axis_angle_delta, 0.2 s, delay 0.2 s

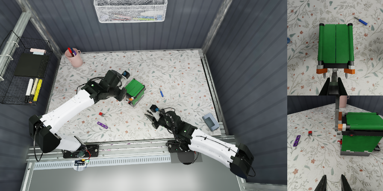R 169 -92 127, 58 73 -37, 78 -62 0, 23. L 280 37 204, 44 -38 -81, -66 -75 -1, 12. Camera -146 -48 965, 46 -3 -89, -5 -100 0

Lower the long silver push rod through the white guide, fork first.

right position: 0.1 0.1 0.3; rotation: 0.54 -0.81 -0.23 0.9; gripper: 2.4
left gripper: 0.0
